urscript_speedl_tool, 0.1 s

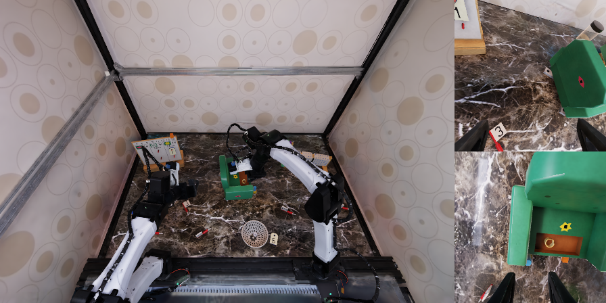R 97 714 451, -26 97 -1, -19 -4 98, 34. L -168 709 409, 31 60 74, 93 -34 -11, 95. Camera 884, 0 77 64, 100 -1 0

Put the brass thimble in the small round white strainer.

speedl(in_tool([-0.044, 0.100, 0.135, -0.08, 0.07, 0.14]), a=5) # right
rq_move(160) # right
speedl(in_tool([0.000, 0.000, 0.000, 0.00, 0.00, 0.00]), a=5) # left
rq_move(0) # left
